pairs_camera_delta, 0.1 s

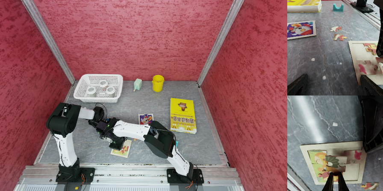R -147 310 818, 0 64 77, 27 -74 62, 7. L -176 243 898, 89 41 19, -21 75 -62, 93. Camera 866, 1 -63 -78

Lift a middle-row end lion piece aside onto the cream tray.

R: position x=-6 y=+18 z=-7 rotation rx=+0.4 ry=-1.4 rz=-1.7 grip=-7 | L: position x=-4 y=+7 z=+8 rotation rx=+1.5 ry=-1.6 rz=+2.0 grip=+1
